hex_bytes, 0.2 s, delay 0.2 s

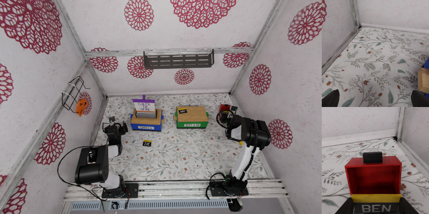R 482 837 615, 15 28 95, 98 7 -18, 57. L -331 788 497, -27 34 90, 96 1 28, 92. Camera 888, -2 77 64, 100 3 0

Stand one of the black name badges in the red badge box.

7D17F58087F97D57DB73D800800800800800800000
